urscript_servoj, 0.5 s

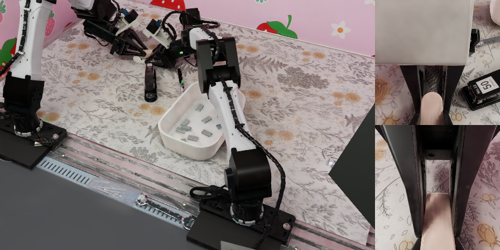R joints 38 170 149 -31 -53 -45, 426 187 12, -19 86 -47, 98 21 -1, 26. L joints 7 129 77 -30 64 80, 421 211 39, 19 -89 -42, -98 -21 0, 22. Camera -535 -444 795, 65 34 -69, 45 -89 -2
servoj([0.6564, 2.9649, 2.6035, -0.5442, -0.9292, -0.7904]) # right
rq_move(184) # right
servoj([0.1245, 2.2455, 1.3429, -0.5215, 1.1208, 1.4046]) # left
rq_move(196) # left

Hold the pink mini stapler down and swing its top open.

servoj([0.6536, 2.9484, 2.5723, -0.5276, -0.9219, -0.7887]) # right
rq_move(255) # right
servoj([0.1382, 2.1767, 1.1261, -0.0970, 1.1956, 1.2391]) # left
rq_move(143) # left
